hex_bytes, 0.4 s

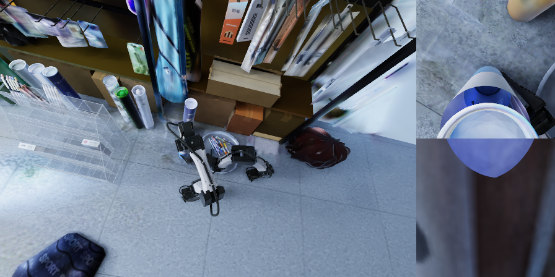R 0 1103 384, -88 7 48, 48 -4 88, 64. L -1 931 374, -15 92 36, 92 0 38, 66. Camera 1193, 13 91 40, 99 -14 0

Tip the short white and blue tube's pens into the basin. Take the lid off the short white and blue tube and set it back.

80080080080080080083984780389C80281381C562
